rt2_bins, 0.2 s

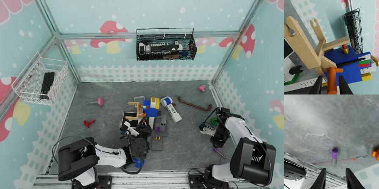R 181 -389 69, -14 -14 -98, 71 -71 1, 35. L 263 36 205, 100 -9 0, -3 -36 93, 31. Camera -121 48 892, 63 -1 -77, -1 -100 0

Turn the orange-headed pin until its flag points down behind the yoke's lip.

0 128 128 128 128 127 128 160 128 128 128 128 128 128 182
